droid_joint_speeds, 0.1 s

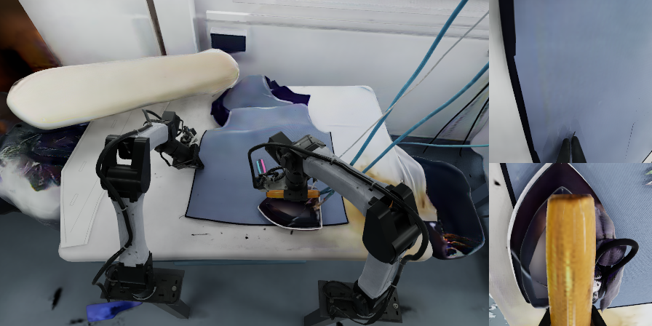R joints 40 105 87 -72 8 -50, 275 -109 117, 9 -10 -99, 100 1 8, 25. L joints -1 126 87 -47 35 -3, 413 208 15, 4 -57 -82, 0 -82 57, 0. Camera -143 19 934, 53 3 -84, 7 -100 1

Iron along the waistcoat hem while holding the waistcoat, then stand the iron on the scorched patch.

[0.28, 0.22, 0.25, 0.23, -0.19, 0.40, 0.77, 0.00, 0.00, 0.00, 0.00, 0.00, 0.00, 1.00]
